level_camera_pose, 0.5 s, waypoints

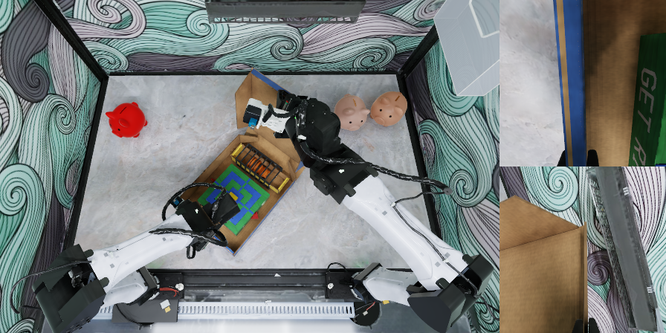R 71 542 376, -28 28 92, 29 -89 36, 3. L -133 844 117, -10 99 8, 64 0 76, 10. Camera 893, 0 94 35, 100 0 0
R518635344472528592529411536003 L467711279490599508564500576010

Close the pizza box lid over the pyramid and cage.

R511631335474509596514402513000 L464704278487599508558501582026
